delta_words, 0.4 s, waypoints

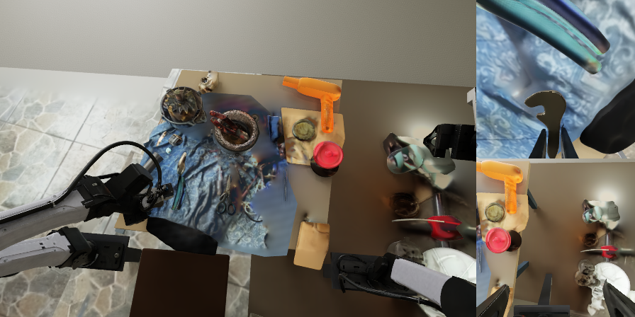R 448 555 244, 4 90 44, 100 0 -9, 92. L -266 844 164, 18 98 8, 37 1 -93, 13. Camera 858, 0 94 35, 100 0 0

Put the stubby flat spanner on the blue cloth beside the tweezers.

R right 0 tipaway 0 L right 6 up 14 away 4 tipaway 1 tipright 2 close 13
